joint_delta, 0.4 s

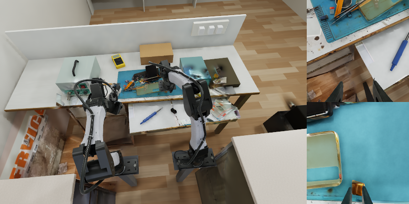R joints 15 114 87 -45 4 14, 436 -100 82, 31 2 -95, 0 -100 -2, 13. L joints 8 68 52 -45 20 30, 294 189 162, 51 -27 -82, -45 -89 1, 41. Camera -192 17 910, 55 -3 -84, -9 -100 -2

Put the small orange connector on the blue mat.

R500500499502520512487 L500500500500500500501
